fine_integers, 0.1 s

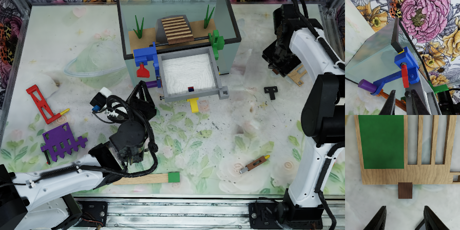R 464 -328 44, 15 -20 -97, -78 -63 1, 52. L 314 101 192, 99 -5 -10, 6 -52 85, 23. Camera -1 3 844, 34 2 -94, 1 -100 -2
46394,-32843,4407,27115,-12993,3426,5206,31373,10099,19157,16981,9051,14905,2335

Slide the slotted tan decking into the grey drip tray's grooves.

46695,-33337,3017,27153,-12871,3613,5116,31387,10086,19169,16983,9060,14901,2360
